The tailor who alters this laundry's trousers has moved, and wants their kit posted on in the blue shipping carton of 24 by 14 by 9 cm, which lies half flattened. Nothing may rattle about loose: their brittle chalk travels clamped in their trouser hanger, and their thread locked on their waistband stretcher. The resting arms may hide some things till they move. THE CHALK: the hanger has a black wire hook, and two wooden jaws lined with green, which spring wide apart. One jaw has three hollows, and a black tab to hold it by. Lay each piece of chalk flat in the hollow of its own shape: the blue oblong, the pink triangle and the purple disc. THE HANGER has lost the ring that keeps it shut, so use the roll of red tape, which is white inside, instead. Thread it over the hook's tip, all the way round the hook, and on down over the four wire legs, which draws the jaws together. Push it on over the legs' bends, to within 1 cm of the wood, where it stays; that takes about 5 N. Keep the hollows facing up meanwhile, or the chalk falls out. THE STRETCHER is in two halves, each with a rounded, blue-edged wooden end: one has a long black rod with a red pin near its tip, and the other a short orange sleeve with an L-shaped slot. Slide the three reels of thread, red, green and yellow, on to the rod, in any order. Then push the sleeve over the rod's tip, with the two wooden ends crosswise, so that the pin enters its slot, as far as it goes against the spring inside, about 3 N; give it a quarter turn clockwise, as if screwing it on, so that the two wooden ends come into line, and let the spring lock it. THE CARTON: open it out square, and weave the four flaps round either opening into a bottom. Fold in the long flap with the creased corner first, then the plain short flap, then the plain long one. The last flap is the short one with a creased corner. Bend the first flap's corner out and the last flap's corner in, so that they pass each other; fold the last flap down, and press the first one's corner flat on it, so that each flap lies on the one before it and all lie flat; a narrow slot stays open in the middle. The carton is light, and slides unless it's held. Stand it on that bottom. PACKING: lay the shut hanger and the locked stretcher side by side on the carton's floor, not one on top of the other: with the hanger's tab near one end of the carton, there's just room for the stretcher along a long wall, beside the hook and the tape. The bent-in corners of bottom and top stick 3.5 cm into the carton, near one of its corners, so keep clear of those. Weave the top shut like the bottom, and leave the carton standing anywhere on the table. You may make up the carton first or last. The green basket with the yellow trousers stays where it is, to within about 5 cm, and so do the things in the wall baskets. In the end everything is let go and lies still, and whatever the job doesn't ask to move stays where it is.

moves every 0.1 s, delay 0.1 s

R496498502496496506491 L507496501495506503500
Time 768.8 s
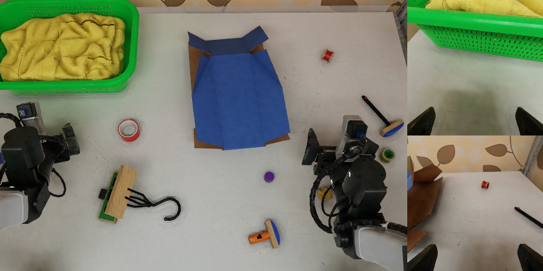C567 R569688333502531595600502498094 L408697339480556581597503522095

R493497503492493512491 L515492501491512506500
R490493506489490518485 L521485503488517509492
R485490509488488521490 L525478507488520510492
R482495507485486523485 L526482505486521511492
R479500503483485523490 L526489500483521511500
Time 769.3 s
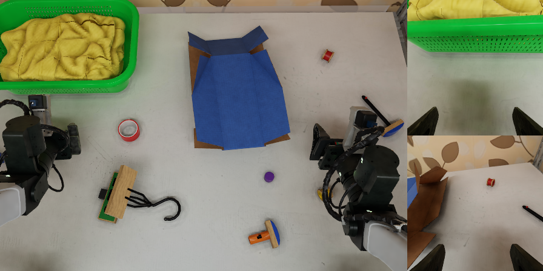C567 R568685336489540591598518504072 L413693341487564575599514506086

R479499501483485524485 L525493496482521511493
R478497501483485524490 L525492496482522511495
R479497501483485525488 L525492496482522511493
R479498500483485525493 L525494496482522511500
R479498499483485525492 L525499495481522511494
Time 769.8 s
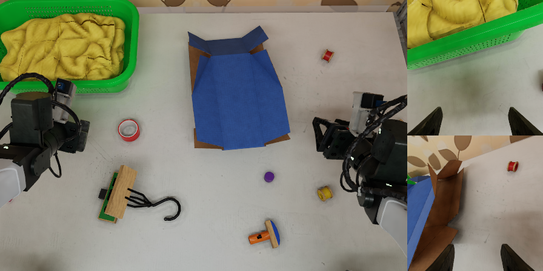C567 R563684338465550579589544512052 L423689342495577564594526477076

R478496499483484525495 L523502493480521511500
R478493499484484525500 L523501493481521511495
R479492499484485525500 L523499493481521511500
R479491497484485526500 L523500493481521511500
R479491496483485526500 L522500492481521511500
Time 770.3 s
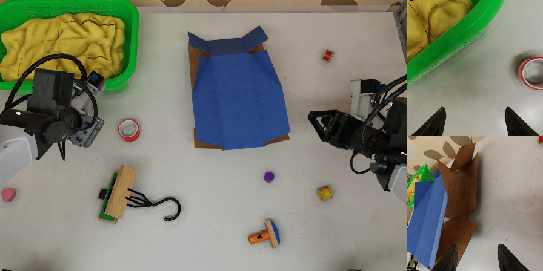C567 R559683340443551565574566514047 L431689343498587549582529451070

R480490496483485526500 L521502491481521511500
R480489495483485526500 L520502490481521511500
R480488495483485526500 L519503490481521512500
R481488494484485526500 L518503490480520512500
R477490498484482522500 L517503489480520512500
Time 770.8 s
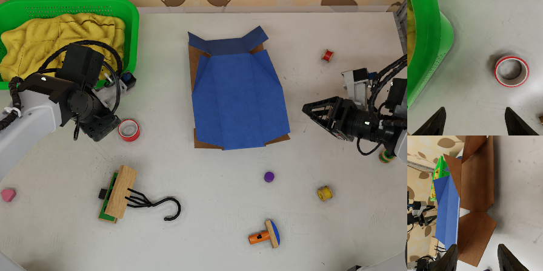C567 R554681343423544546553585508047 L441689343497595531562526426070

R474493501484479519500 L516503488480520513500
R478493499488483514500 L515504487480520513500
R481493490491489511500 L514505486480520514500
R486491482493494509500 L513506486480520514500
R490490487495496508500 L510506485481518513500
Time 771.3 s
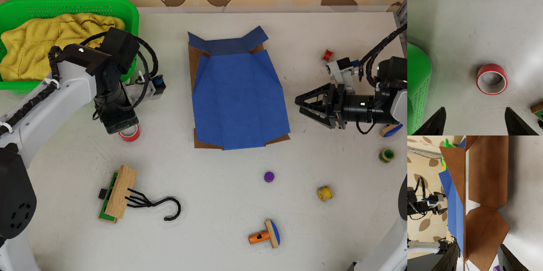C567 R549682346411538526540591504047 L452691344490599513536515408070

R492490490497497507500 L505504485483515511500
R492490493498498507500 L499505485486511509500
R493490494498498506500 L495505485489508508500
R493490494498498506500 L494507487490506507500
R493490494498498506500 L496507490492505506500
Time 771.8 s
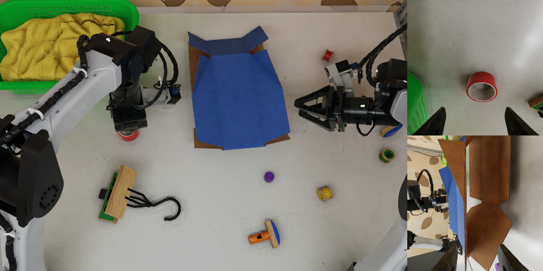C567 R549682345411538525540592503047 L455694343484599504523507403070

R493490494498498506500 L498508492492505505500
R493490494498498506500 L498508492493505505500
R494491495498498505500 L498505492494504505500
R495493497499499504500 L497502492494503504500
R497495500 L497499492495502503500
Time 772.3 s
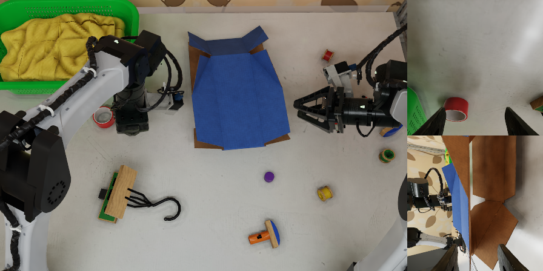C567 R548681343409535523536593501047 L456697343481598500518504402070

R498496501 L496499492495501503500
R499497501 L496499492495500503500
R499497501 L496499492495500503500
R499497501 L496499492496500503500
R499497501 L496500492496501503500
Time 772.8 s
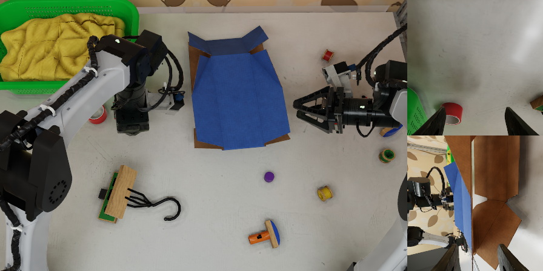C567 R548680343409534523535594501047 L456697343481598500517504402070

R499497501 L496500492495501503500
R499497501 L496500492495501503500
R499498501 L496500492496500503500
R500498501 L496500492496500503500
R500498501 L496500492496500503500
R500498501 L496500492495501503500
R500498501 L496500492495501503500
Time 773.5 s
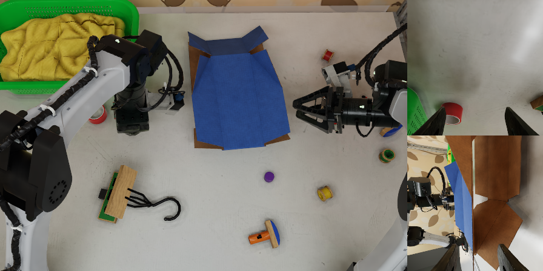C567 R547680343409534523535594501047 L456697343481598500517503402070

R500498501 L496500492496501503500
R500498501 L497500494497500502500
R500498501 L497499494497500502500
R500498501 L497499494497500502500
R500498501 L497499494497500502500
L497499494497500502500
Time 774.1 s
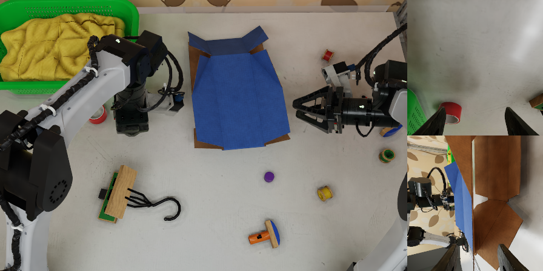C567 R547680343409533523535594501047 L455697342481598499517503401070

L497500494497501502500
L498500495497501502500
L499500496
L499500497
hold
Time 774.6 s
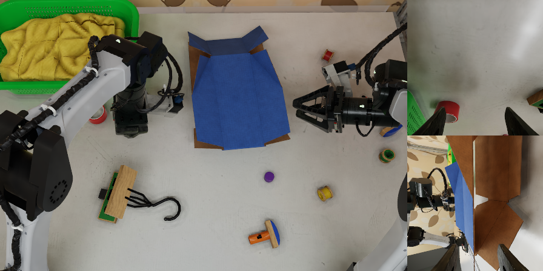C567 R547680343409533523535594501047 L455697341480598498517501401070

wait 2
L493492500502498494500
L487483501505496487500
L483477502508494480500
L482467506512492475500
L487466510515493472500
L492472510516494472500
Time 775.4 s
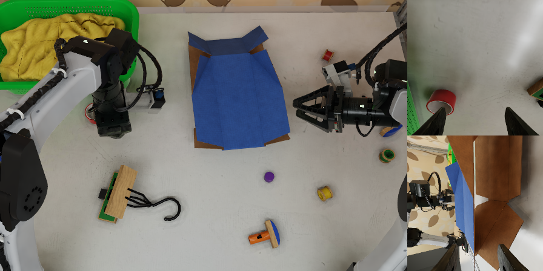C567 R547680343409533523535594501047 L447693340492600500525502403070

L494480509515495472500
L494483510515495472500
L494483512516496471500
L494483514517496471500
L495484514518496470500
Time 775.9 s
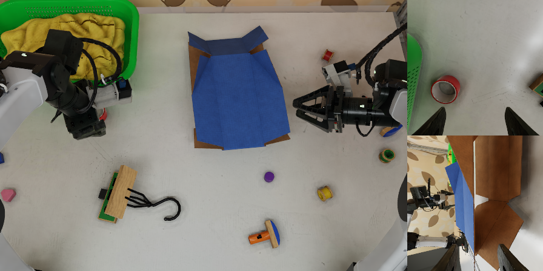C567 R547680343409533523535594501047 L438689340519597512537504407070

L496485514519496470500
L495487514519496470500
L495488515520497471500
L494489516521497471500
L494490515522497471500
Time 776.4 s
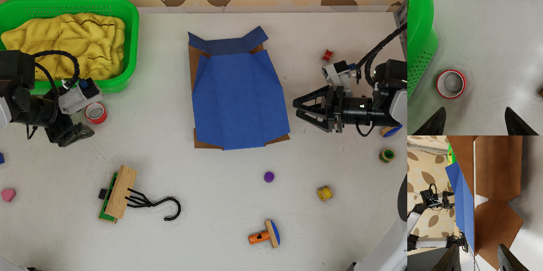C567 R547680343409533523535594501047 L431692340544586527550502413070

L493492515523497472500
L492493516523496472500
L493495516522497474500
L494498515520498476500
L496499512517499479500
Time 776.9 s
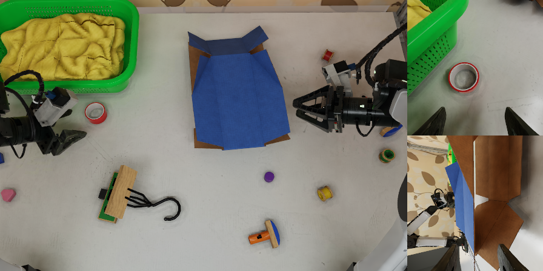C567 R547680343409533523535594501047 L425697342561565545559500419070

L499494510515500483500
L503491510513501486500
L506490510512501489500
L507493508510501490500
L507496506509501490500
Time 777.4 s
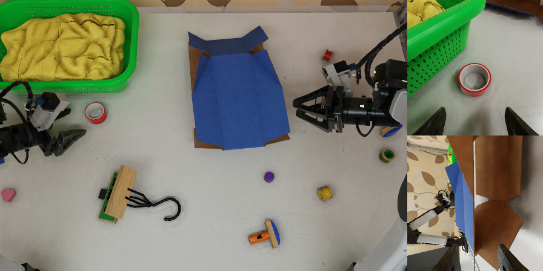C567 R547680343409533523535594501047 L423701345567552553562500422070

L507496506508502491500
L507496505508502491500
L506495504507502492500
L506492502507502493500
L505491500506502494500
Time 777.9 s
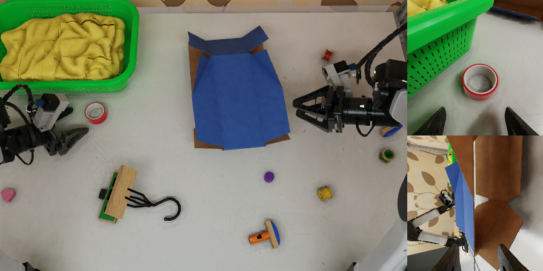C567 R547680343409533523535594501047 L423704348568546556564498423070

L506490499506503495500
L506491498505503495500
L506491497505503496500
L505492497504503496500
L505492496504503496500
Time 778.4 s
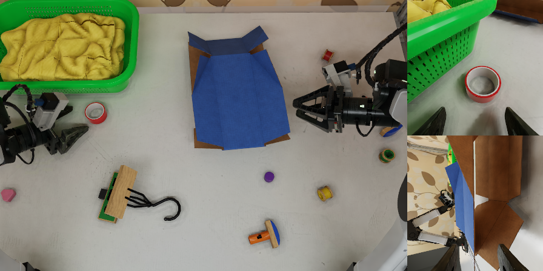C567 R547680343409533523535594501047 L423703349568545557565499424070

L505492497504503496500
L505492497504503496500
L505492497504503496500
L505492497504503496500
L505492497504503496500
L505492497504503496500
L504494498503502497500
L502495500503502498500
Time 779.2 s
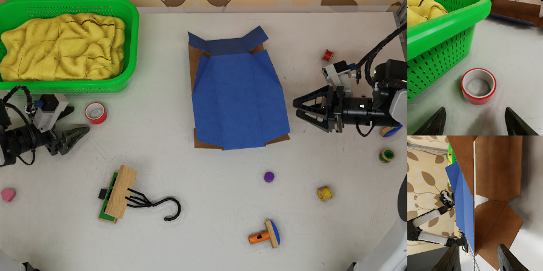C567 R547680343409533523535594501047 L424702348571542557563499422070

L501496500
L501497500
L501498500
hold
hold
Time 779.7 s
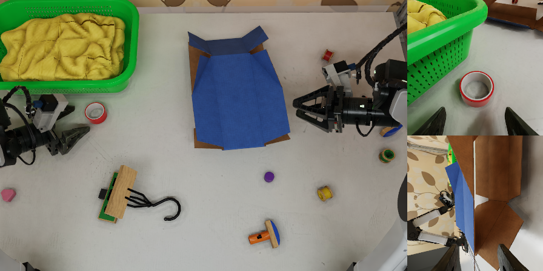C567 R547680343409533523535594502047 L425701348572541557562499422070

R493502502499496500500 L508502505501496500500
R486502504498492499500 L516505510501491500500
R487504504497493499500 L513505510500491501500
R486512502494492499500 L510505517501489502500
R487518498491493499500 L503504521502488502500
R489518499491494499500 L501506519501488502500
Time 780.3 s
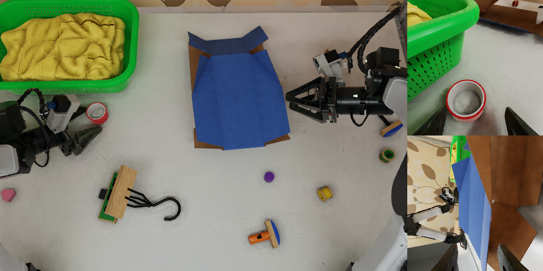C567 R543676346407533517535593508047 L432703349570539559565498424070

R489518497492495499493 L502506517501491502500
R491517497492496498493 L500504516502492503500
R492517498493496498500 L499503516502493503500
R495517499494497498500 L497502514502494503500
R496518498494497498494 L495500512502495503500
